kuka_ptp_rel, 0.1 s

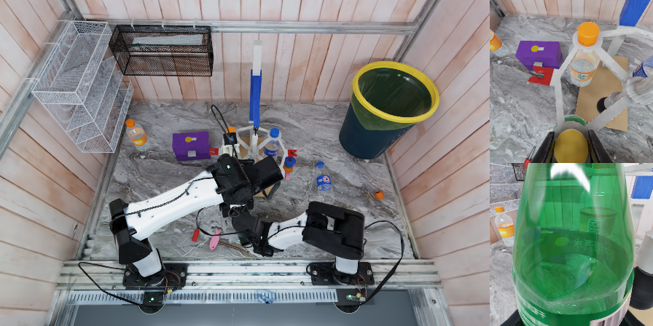R joints 74 108 42 57 55 9, 251 61 143, 95 31 -9, 31 -95 -3, 58. L joints -64 97 101 -82 -46 -68, 251 55 270, 72 17 -67, 19 -98 -5, 28. Camera -130 20 947, 50 -1 -86, -1 -100 1

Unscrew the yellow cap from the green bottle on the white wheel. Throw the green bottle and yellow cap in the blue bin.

R: PTP_REL {A1 0.02, A2 0.00, A3 0.03, A4 -0.07, A5 -0.04, A6 -0.02}
R: GRIP(51.8)
L: PTP_REL {A1 0.05, A2 -0.16, A3 -0.28, A4 0.33, A5 -0.01, A6 0.14}
L: GRIP(21.2)
